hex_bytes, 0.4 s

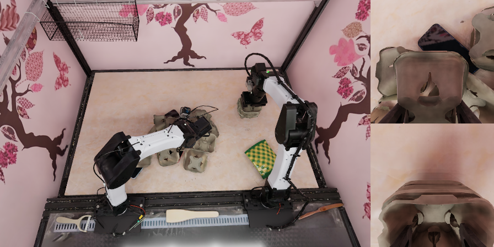R 321 835 572, 2 99 16, 100 -3 7, 56. L -38 817 419, -28 76 59, 93 37 -3, 59. Camera 917, 0 87 49, 100 0 0

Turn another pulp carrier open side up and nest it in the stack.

80080080080080080045A800800800800800800694
